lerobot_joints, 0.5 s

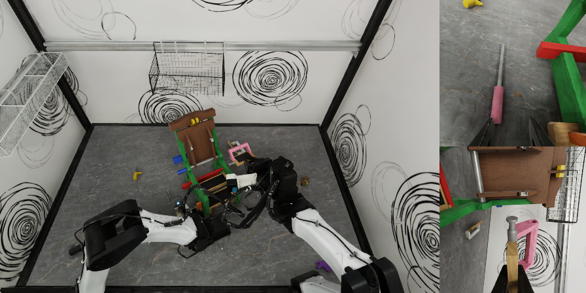R joints 18 68 38 15 -9 -91, 365 -151 238, 85 46 -25, 23 10 97, 8. L joints -65 116 64 -37 -54 -98, 269 62 36, 74 34 -58, 50 -86 13, 39. Camera -125 -53 897, 64 -1 -77, -1 -100 1
{"right_j1.pos": 18.4, "right_j2.pos": 68.3, "right_j3.pos": 38.0, "right_j4.pos": 15.0, "right_j5.pos": -9.1, "right_j6.pos": -91.4, "right_grip.pos": 8, "left_j1.pos": -65.1, "left_j2.pos": 115.9, "left_j3.pos": 63.7, "left_j4.pos": -37.5, "left_j5.pos": -54.4, "left_j6.pos": -98.1, "left_grip.pos": 42}

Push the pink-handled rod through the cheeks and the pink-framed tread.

{"right_j1.pos": 18.6, "right_j2.pos": 68.4, "right_j3.pos": 36.6, "right_j4.pos": 16.2, "right_j5.pos": -8.6, "right_j6.pos": -92.0, "right_grip.pos": 0, "left_j1.pos": -64.8, "left_j2.pos": 116.7, "left_j3.pos": 63.1, "left_j4.pos": -41.6, "left_j5.pos": -57.3, "left_j6.pos": -96.1, "left_grip.pos": 42}
